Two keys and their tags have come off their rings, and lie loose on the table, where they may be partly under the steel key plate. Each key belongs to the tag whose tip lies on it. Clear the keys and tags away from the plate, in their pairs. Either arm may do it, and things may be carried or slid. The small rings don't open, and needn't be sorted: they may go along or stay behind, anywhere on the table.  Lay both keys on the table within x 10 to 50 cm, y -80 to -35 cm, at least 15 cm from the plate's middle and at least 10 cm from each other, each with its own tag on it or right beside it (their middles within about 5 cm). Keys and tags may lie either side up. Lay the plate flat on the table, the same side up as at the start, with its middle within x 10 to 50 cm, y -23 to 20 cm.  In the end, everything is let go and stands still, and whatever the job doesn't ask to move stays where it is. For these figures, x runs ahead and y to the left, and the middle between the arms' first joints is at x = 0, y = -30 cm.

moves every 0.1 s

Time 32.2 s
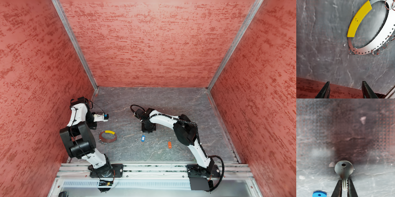C551 R507723344503600496600497501007 L409700346500600500528500404045

R526468478
R523472480503501503500
R521479481503502504500
R522484481503502503500
R522485481503502504500
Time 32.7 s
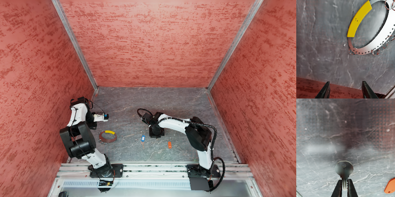C551 R520718333505600495600495500007 L409700346500600500528500404045

R521486481504502505500
R515488487504501504500
R514490487504501504500
R512493489504501505500
R512493490503501504500
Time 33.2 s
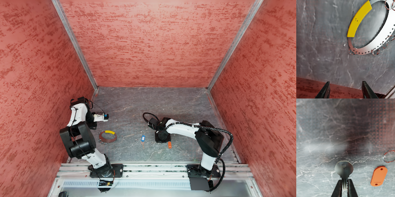C551 R530719324504600495600496499007 L409700346500600500528500404045

R510493492503502504500
R505494495504501504500
R507496493503501503500
R505497495503501503500
R502497499503501503500
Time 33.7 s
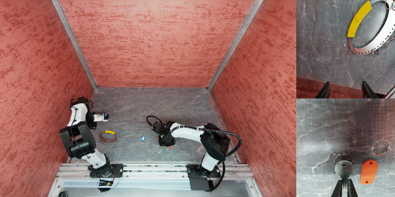C551 R535722320504600496600496498007 L409700346500600500528500404045

R500497500503501503500
R499497501503501503500
R498497501503501503500
R498497502503501503500
R497497502503501503500
